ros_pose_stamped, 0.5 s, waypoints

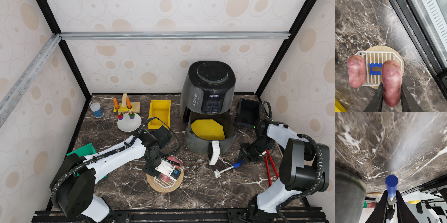R 224 -298 66, -17 38 -91, -93 -37 2, 17. L 164 77 112, -15 -25 -96, -83 56 -1, 33. Camera -121 58 884, 63 -2 -78, -2 -100 1
right_pose: {position: {x: 0.2238, y: -0.2982, z: 0.0659}, orientation: {x: -0.808, y: 0.549, z: 0.180, w: 0.111}}
right_gripper: {position: 0.0172}
left_pose: {position: {x: 0.1637, y: 0.0773, z: 0.1115}, orientation: {x: 0.465, y: -0.873, z: 0.074, w: 0.127}}
left_gripper: {position: 0.0327}

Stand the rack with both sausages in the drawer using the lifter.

right_gripper: {position: 0.0000}
left_pose: {position: {x: 0.1590, y: 0.0774, z: 0.1130}, orientation: {x: 0.460, y: -0.874, z: 0.069, w: 0.138}}
left_gripper: {position: 0.0278}
